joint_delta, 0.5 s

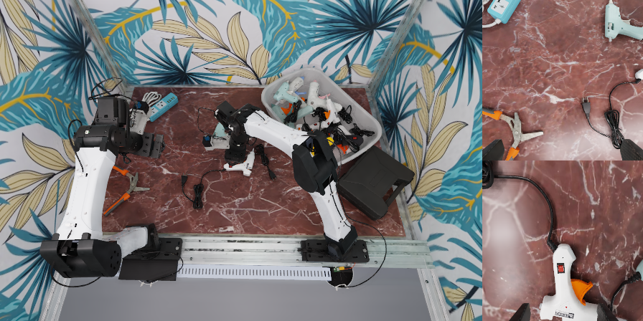R joints 45 126 110 -64 -8 -41, 313 43 89, 0 21 -98, 100 -6 -2, 54. L joints 3 64 72 -66 7 12, 268 292 250, 50 -10 -86, -20 -98 0, 91. Camera -167 -9 928, 49 2 -87, 2 -100 -2

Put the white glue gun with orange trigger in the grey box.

R523588483553550497500 L500500500500500500501
